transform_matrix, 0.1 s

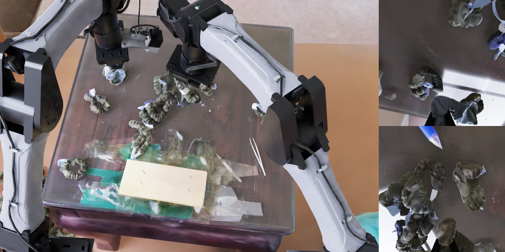R 388 17 86, 7 8 -99, -33 -94 -10, 7. L 433 195 90, 2 0 -100, -97 -23 -2, 8. Camera -88 -7 843, 44 3 -90, 5 -100 0
right matrix: 0.940 -0.333 0.070 0.388 -0.338 -0.938 0.077 0.017 0.040 -0.096 -0.995 0.086; gripper: 0.007
left matrix: 0.227 -0.974 0.021 0.433 -0.974 -0.227 -0.002 0.195 0.007 -0.020 -1.000 0.090; gripper: 0.008

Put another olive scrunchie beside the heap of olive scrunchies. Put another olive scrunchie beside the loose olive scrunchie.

right matrix: 0.941 -0.327 0.084 0.389 -0.333 -0.940 0.076 0.017 0.054 -0.100 -0.994 0.089; gripper: 0.003
left matrix: 0.225 -0.974 0.026 0.434 -0.974 -0.225 -0.004 0.195 0.009 -0.025 -1.000 0.090; gripper: 0.003
